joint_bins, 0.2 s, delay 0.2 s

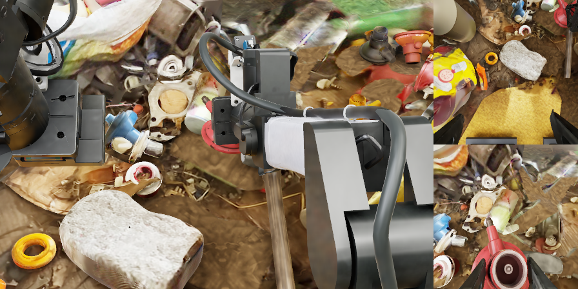R joints 5 112 74 5 -2 -2, 551 -116 160, 83 11 -54, 14 -99 0, 43. L joints -16 78 100 -85 -6 -14, 276 113 348, 48 -1 -88, 0 -100 1, 92. Camera -125 -2 735, 72 -10 -69, -7 -100 6

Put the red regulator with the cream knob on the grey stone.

139 120 117 131 130 123 0 128 128 128 128 128 128 255
